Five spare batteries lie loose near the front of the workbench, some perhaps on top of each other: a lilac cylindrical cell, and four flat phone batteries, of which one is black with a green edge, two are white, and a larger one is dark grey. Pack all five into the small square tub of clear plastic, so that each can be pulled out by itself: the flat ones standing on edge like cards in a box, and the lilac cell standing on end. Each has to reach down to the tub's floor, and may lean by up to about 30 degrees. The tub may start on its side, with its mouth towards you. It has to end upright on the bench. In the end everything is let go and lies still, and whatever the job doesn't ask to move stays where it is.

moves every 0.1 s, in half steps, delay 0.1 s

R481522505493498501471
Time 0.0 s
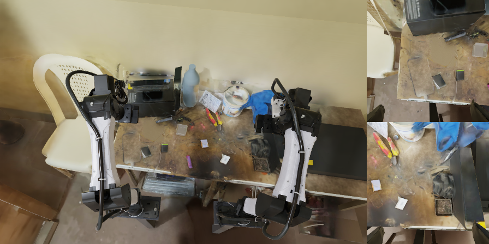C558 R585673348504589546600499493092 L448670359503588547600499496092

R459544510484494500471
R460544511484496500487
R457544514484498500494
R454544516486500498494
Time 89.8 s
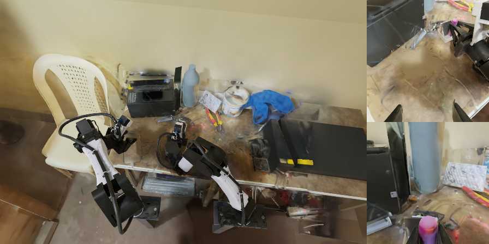C558 R503729383524501597597498476018 L449701353552563557575498434052

R482506507500496503500
R484508505
R484508505
R484508505502496506500
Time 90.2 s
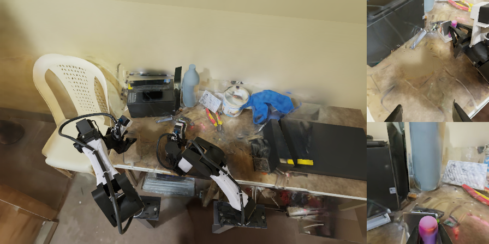C558 R503731383524501597597496476018 L449701353552563557575498434052

R481504505502496506500
R482496507503496508500
R482494507503496508500
R482494507503496508500
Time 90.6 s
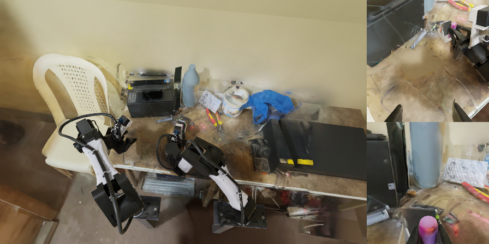C558 R503732383524502597597495476018 L449701353552563557575498434052

R481494505503496508500
R481494505503496508500
R484494505502496506500
R485494504502496506500
R485494504502496506500
R485496504502496506500
R485496504502496506500
R485496504501496504500
R484496502501496504500
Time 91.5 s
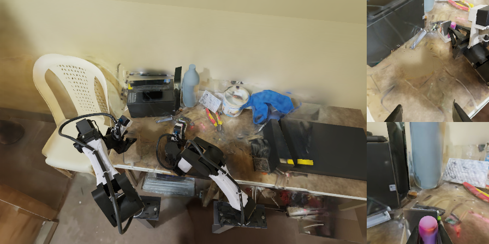C558 R503732383524502597597497476018 L449701353552563557575498434052

R484494502501496504500
R485494504
R485494504501496504500
R485494504501496504500
R485494504502496506516
R484492502502496506516
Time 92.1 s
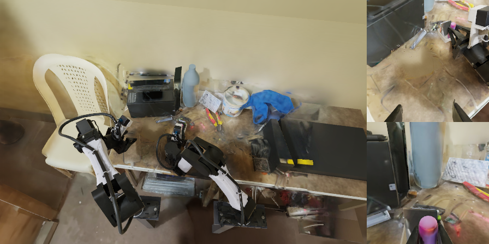C558 R503732383524502597597497476021 L449701353552563557575498434052

R485494504501496504509
R485494504
R485494504
R484492502502496503500
R484492502
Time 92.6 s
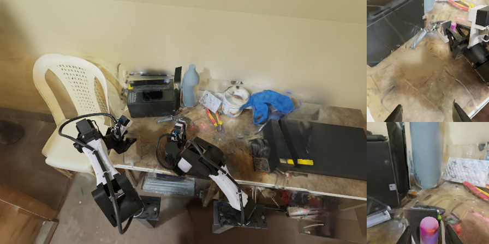C558 R503732383524502597597497476033 L449701353552563557575498434052

R488494502
R488496502
R488496502
R490496500
R488496502
R488496502
R488496502
R488496502
R488496502
R490498500
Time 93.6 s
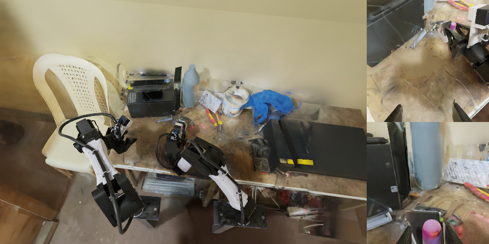C558 R502731384524501597597498476033 L449701353552563557575498434052

R494500499
R494500499
hold
R496482485500498503516
R496462470500498503516
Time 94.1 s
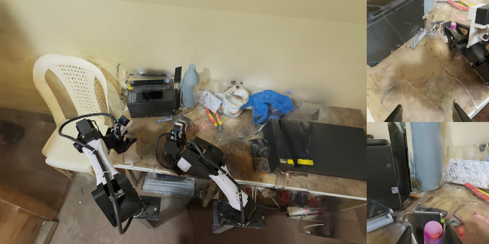C558 R502731384524501597597498476041 L449701353552563557575498434052

R494446454491496505494
R491430443485496510492
R489422445480498523492
R492430448475500533500
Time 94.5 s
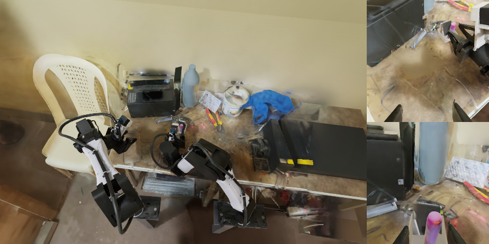C558 R500728378521512597597487480038 L449701353552563557575498434052

R489438450474502541500
R475434456476502550500
R463430460477502554500
R461432457474502551500
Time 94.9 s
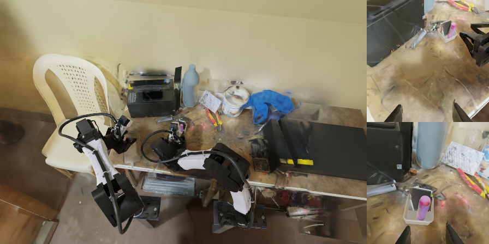C558 R501723369522535591597483483035 L449701353552563557575498434052

R463440460473502547500
R466446463471502544500
R481470482478504533500
R492488496486504524500
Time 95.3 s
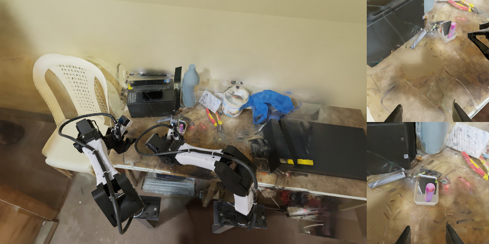C558 R496717363516556581599494484035 L449701353552563557575498434052

R501496502493504513500
R508500504498504507500
R514500512501506502500
R516502513503508500500
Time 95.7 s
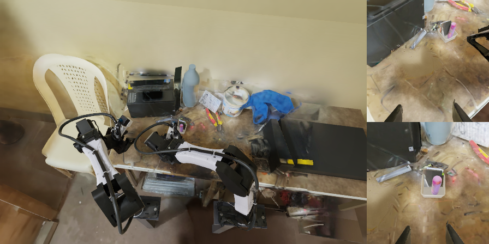C558 R495718362514560579599498484035 L449701353552563557575498434052

R517506515504508499500
R516512513503506498500
R518514513505506496500
R522516511503506495500
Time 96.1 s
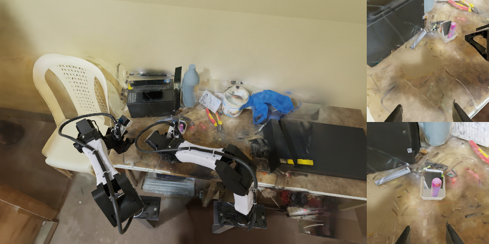C558 R495719364514559579599500483035 L449701353552563557575498434052

R523516507501506492500
R525516503500506490500
R524512501501504492500
R521508501501504492500
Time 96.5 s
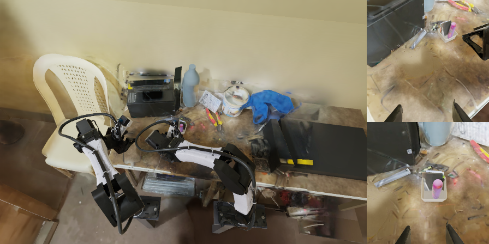C558 R495720365514559579598500482035 L449701353552563557575498434052

R523508500501504492500
R523508500502504493500
R523508500501504492500
R523508500501504492500
R523508500502504493500
R524508501501504492500
R523508500501504492500
R523508500501504492500
R523508500501504492500
R523508500501504492500
R523508500501504492500
R521508501502504493500
R516504500501504494500
R508500501
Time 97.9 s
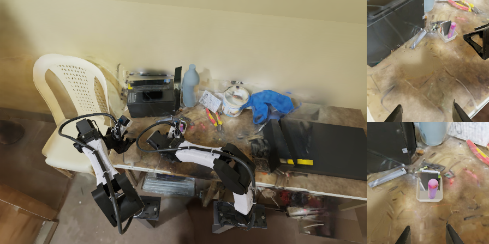C558 R497721365516559579598498481035 L449701353552563557575498434052

R506498501
hold
hold
hold
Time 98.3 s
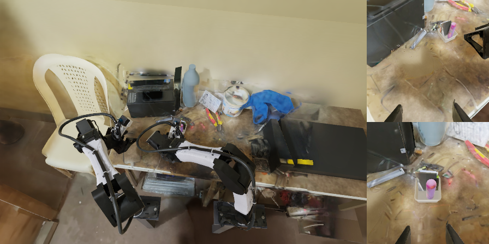C558 R498721365517558579598497481035 L449701353552563557575498434052

hold
hold
hold
hold
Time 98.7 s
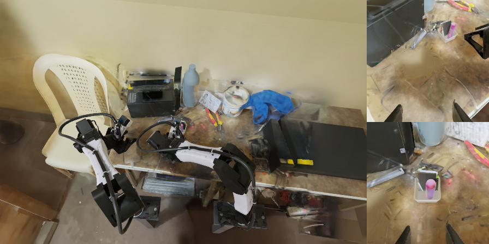C558 R498721365517558579598497481035 L449701353552563557575498434052

done
